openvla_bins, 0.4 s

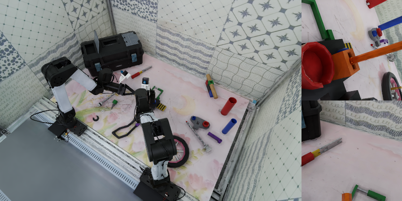R -16 -71 1003, 14 -63 76, 99 11 -9, 6. L -109 -48 1075, 95 26 17, 18 -1 -98, 69. Camera 964, 0 -55 -84

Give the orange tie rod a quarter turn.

126 126 127 130 158 170 0 128 128 128 128 128 128 197
